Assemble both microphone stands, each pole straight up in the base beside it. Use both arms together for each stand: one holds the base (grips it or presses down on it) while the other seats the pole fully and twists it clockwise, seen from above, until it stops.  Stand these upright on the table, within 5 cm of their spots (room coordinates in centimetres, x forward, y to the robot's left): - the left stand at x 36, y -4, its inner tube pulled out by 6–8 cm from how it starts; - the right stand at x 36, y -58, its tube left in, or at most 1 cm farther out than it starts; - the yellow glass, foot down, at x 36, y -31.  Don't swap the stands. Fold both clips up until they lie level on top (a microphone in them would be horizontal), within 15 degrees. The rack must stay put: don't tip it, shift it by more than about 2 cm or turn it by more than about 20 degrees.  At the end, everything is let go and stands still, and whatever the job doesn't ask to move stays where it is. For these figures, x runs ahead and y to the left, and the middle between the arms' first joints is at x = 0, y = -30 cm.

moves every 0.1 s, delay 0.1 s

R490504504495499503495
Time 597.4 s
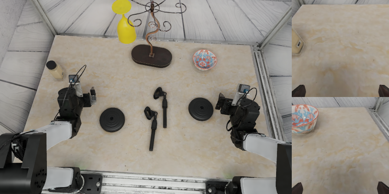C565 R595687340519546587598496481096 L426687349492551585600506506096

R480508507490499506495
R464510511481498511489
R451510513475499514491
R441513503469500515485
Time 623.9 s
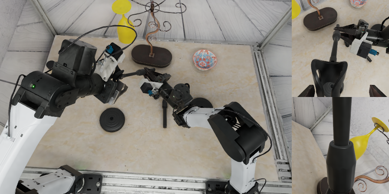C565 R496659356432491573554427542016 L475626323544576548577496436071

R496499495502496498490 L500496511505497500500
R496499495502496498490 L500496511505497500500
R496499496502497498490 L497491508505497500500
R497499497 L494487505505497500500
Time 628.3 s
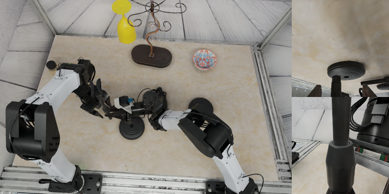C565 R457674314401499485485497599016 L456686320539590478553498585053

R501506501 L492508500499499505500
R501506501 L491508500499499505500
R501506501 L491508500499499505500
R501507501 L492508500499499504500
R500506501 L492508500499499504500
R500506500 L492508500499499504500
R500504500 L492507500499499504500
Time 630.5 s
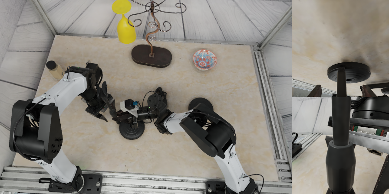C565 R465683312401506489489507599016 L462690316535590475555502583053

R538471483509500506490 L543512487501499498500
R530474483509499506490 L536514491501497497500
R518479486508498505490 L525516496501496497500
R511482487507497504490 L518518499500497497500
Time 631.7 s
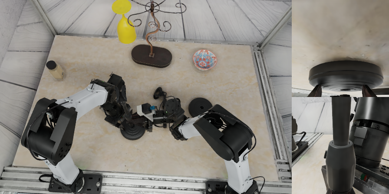C565 R478678310400504492492502600016 L478699310539588473556500583052

R475489515504498502490 L446533531505500517500
R500500500500500500490 L500500500500500500500
R500500500500500500490 L500500500500500500500
R503500496 L506496495
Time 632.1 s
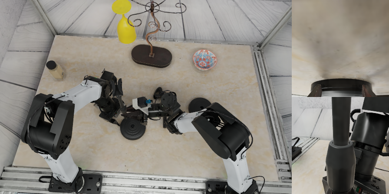C565 R475676313400502492492499600016 L473701315538589475553501585052

R498491499502499502490 L503496498
R499492498 L501496499
R499494498 L500496499
R499494498 L500496499
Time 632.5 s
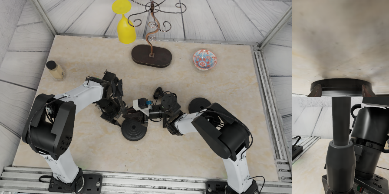C565 R474675314400501492492499600016 L473701314538589475554501584052

R499494498 L501496499
R508492507502501501490 L498489501
R516489517502504501490 L495482503
R529486531502507501490 L493476504
R538482542502509501490 L493472506
R542478546502510501490 L497471503502501500500
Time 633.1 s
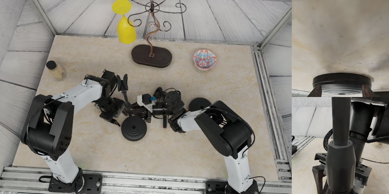C565 R481675323400501501501500600016 L472697315539589475552501585052

R541474545503509502490 L502471497502502502500
R534473535503507502490 L519480484504502505500
R527474527503504502490 L534488474505502507500
R515479512 L545496466506501510500
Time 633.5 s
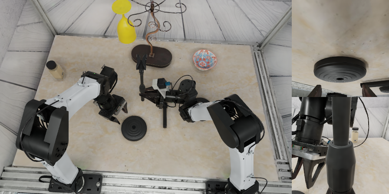C565 R494673340401501515515499599016 L477691312537590476555500583052

R506481502 L546502467507498511500
R499484495502497500490 L544504472509494511500
R498485494502497500490 L545504476510493511500
R498484494502498501490 L538508482510492509500
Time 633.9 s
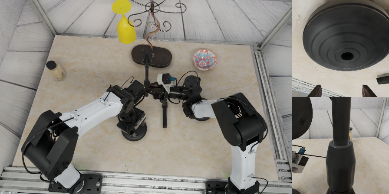C565 R496672342401501515516500599016 L495692298526594477559503580052

R498482495503498501490 L533514489509492508500
R498482495504498501490 L521520501507492505500
R498482494504498501490 L512525508506493504500
R498482495504498501490 L505526511505495502500
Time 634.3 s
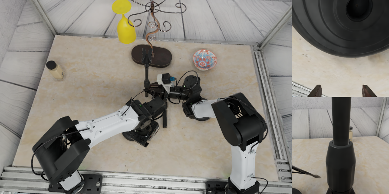C565 R496672342401501515515501599016 L503697292522596481557503582052

R498482495504498501490 L502527509505497501500
R498482495504498501490 L491522514504498501500
R498482495504498501490 L482514520504499501500
R498482495504498501490 L476507526504499501500
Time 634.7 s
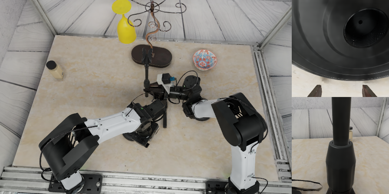C565 R496672342401501515515501599016 L501703294522596483554503584052

R498484495504498501490 L472504527504500501500
R498491495 L470502525504502501500
R498499496 L468501522503503502500
R498503497 L466500522503504502500
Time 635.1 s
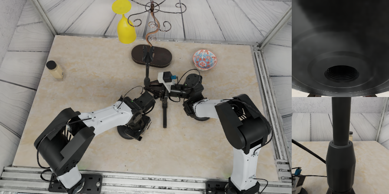C565 R496667341401499515515497599016 L494704301523596484551502586052

R498503497 L466499521503504503500
R498503497 L466497519503504503500
R498503498 L467495517503504503500
R499503498 L479481509503504503500
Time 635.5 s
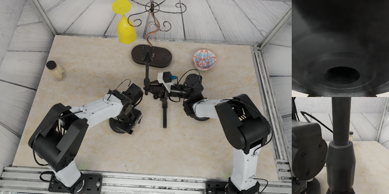C565 R496667341401499514514497599016 L484704308524596484551501586052

R500503499 L491466502503504503500
R500503499 L487460507501504500500
R500503499 L478460516500504496500
R490504488499497500490 L462471523496504494500
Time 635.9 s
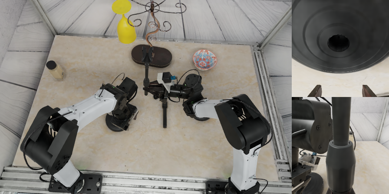C565 R496667341401499514514497599016 L481696310524596485552500585052

R481505476499494499490 L451480526493504493500
R469507461499490499490 L454484524493506492500
R463508451500488499490 L460490520492508492500
R461507450501487499490 L477495507494509494500
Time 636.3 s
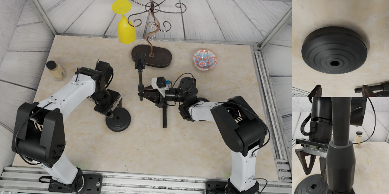C565 R487669330400500504504498600016 L464688322533593482549499587052

R462506451502488499490 L490497498496509496500
R462506467502492500490 L500498492497508498500
R461510481501495500490 L502498495498505499500
R462513500 L501499497499504500500
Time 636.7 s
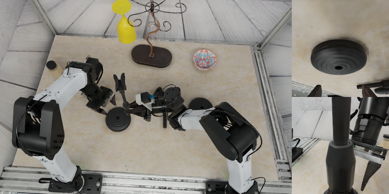C565 R474669314401500488488496599016 L461688322536591478553500585052

R463519514 L501499499499503500500
R478525516497504497490
R490525512495504496490
R498521508496504497490
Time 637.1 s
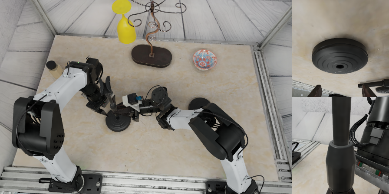C565 R465669315401499487487494599016 L461688322536591478553500585052

R499518507497503498490
R499517507497503498490
R499517506497502498490
R499517506497502498490
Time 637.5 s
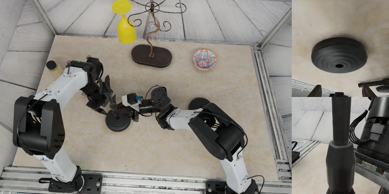C565 R465669316401499488488494599016 L461687322536590477554500584052

R500517506497502498490
R499517506497502498490
R499517506497502498490
R500517506498502498490
R500517506498502498490
R499517506497502498490
R499517506497502498490
R499517506497502498490
R500517506497502498490
R499517506497502498490
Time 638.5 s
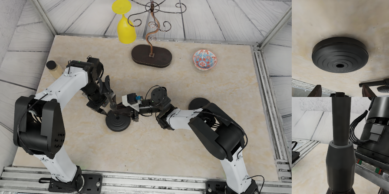C565 R465670316401500488488494599016 L461687322536590476555500584052

R500515505498502498490
R500510505
R500509505
R500509505
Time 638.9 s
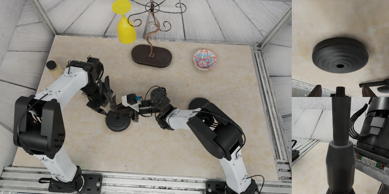C565 R464672316401500488488495599016 L461688322535591476555500584052

R500509505
R500509505
R500509505
R501508504
R501507503
R501503502
R501501502
